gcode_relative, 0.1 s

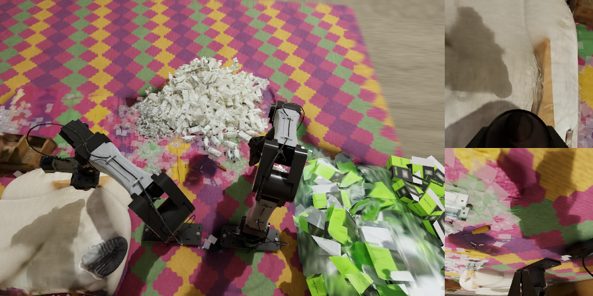R 232 -125 114, -22 39 -90, -85 -53 -2, 3. L 104 412 173, -13 59 -80, 98 20 -1, 51. Camera -179 -30 907, 51 1 -86, 7 -100 2

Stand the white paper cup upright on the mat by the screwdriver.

T1 G91 G1 X0.0 Y0.0 Z0.0 A0.0 B0.0 C0.0 S0.0
T2 G91 G1 X12.8 Y-6.2 Z-0.1 A0.0 B0.1 C-2.6 S49.6
